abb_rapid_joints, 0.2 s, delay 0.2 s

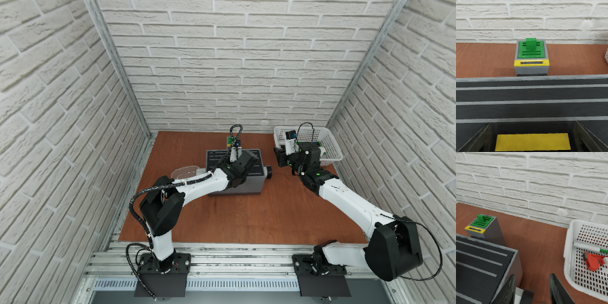R joints 20 74 52 2 0 0, 400 -165 264, 89 31 -34, 33 -94 0, 36. L joints -49 102 76 -17 -42 -32, 391 30 195, 86 4 -51, 4 -100 -2, 83. Camera -140 71 865, 65 -1 -76, 0 -100 2
T_ROB_R: MoveAbsJ [19.5,73.7,51.8,2.2,0.1,-0.2], vmax, fine, tool0;
T_ROB_R: g_MoveTo 35.8;
T_ROB_L: MoveAbsJ [-48.8,102.2,75.7,-17.1,-42.1,-31.5], vmax, fine, tool0;
T_ROB_L: g_MoveTo 82.7;

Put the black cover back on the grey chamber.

T_ROB_R: g_MoveTo 35.9;
T_ROB_L: MoveAbsJ [-50.9,98.6,80.6,-26.2,-43.6,-33.4], vmax, fine, tool0;
T_ROB_L: g_MoveTo 82.8;
